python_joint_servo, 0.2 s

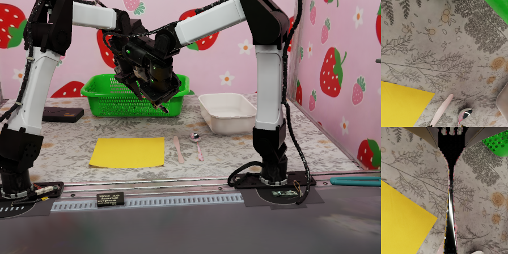R joints 59 93 69 -43 31 16, 264 -36 131, 61 2 -79, 48 -81 35, 34. L joints -34 119 107 -63 14 -64, 358 15 127, 7 -35 -94, 45 -82 34, 22. Camera -891 -11 514, 92 -9 -37, -10 -100 0
right.servo_j([1.034, 1.618, 1.208, -0.747, 0.549, 0.272])
right.gripper.move(0.034)
left.servo_j([-0.589, 2.069, 1.860, -1.097, 0.248, -1.110])
left.gripper.move(0.022)

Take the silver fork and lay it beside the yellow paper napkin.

right.servo_j([1.033, 1.615, 1.201, -0.800, 0.547, 0.285])
left.servo_j([-0.588, 2.065, 1.863, -1.109, 0.264, -1.112])
left.gripper.move(0.000)
